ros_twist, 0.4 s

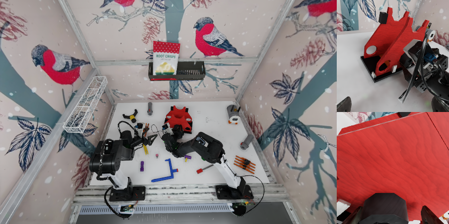R 410 -1 72, 94 -30 -14, -11 -69 72, 67. L 346 181 122, 63 -75 -19, -71 -66 26, 93. Camera -124 54 897, 64 1 -77, -1 -100 -2

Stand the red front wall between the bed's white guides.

right_twist: {linear: {x: -0.053, y: 0.015, z: 0.006}, angular: {x: 0.00, y: 0.00, z: 0.00}}
right_gripper: {position: 0.068}
left_twist: {linear: {x: 0.060, y: 0.036, z: 0.002}, angular: {x: 0.14, y: 0.11, z: 0.33}}
left_gripper: {position: 0.093}
